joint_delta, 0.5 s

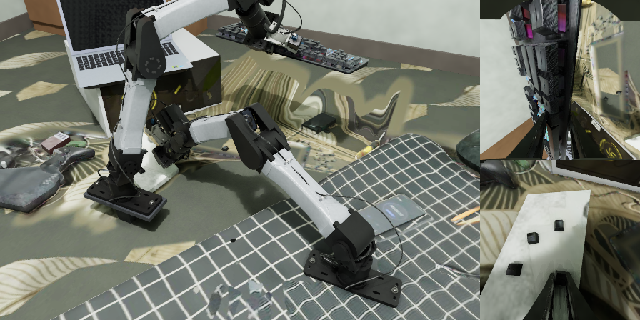R joints 71 158 127 -17 -2 -3, 216 333 32, 19 65 -74, 96 -28 0, 18. L joints -33 110 122 -62 -15 74, 435 71 362, 65 -12 -75, -73 14 -66, 34. Camera -584 -310 822, 71 33 -62, 42 -91 0

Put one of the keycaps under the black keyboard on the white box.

R500516520521485491487 L500500500500500500466
